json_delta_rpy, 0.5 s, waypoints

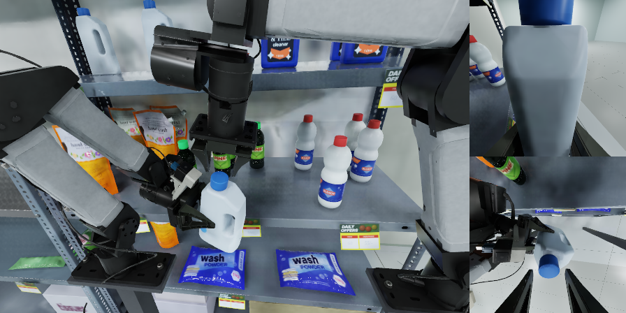R 63 83 236, 20 19 -96, 2 -98 -19, 47. L 78 110 107, -28 -95 -16, -95 30 -10, 50. Camera -255 11 420, 89 13 -45, 12 -99 -5

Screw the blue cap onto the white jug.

{"right": {"position": {"x": -35.5, "y": -12.5, "z": 25.2}, "rotation": {"roll": 2.3, "pitch": 1.4, "yaw": 2.3}, "grip": 0.52}, "left": {"position": {"x": 31.1, "y": 16.6, "z": 65.0}, "rotation": {"roll": -0.4, "pitch": 6.4, "yaw": 14.1}, "grip": 0.11}}
